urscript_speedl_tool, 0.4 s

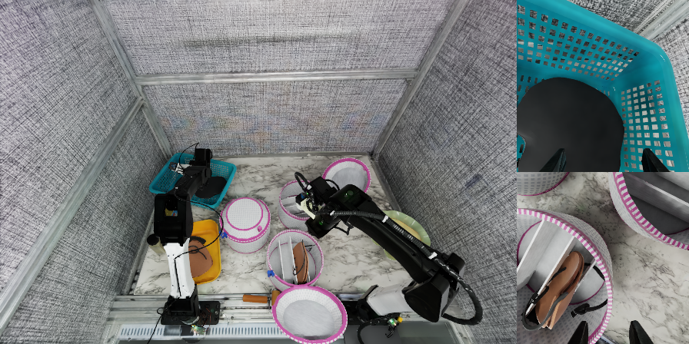R 180 708 328, -13 98 12, 79 3 61, 28. L -348 783 658, -60 60 52, 25 -48 84, 56. Camera 903, -2 77 64, 100 2 0

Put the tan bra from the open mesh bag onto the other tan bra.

speedl(in_tool([0.003, -0.008, 0.000, 0.09, 0.00, -0.10]), a=5) # right
rq_move(176) # right
speedl(in_tool([-0.008, -0.012, -0.147, 0.07, -0.01, 0.08]), a=5) # left
rq_move(95) # left
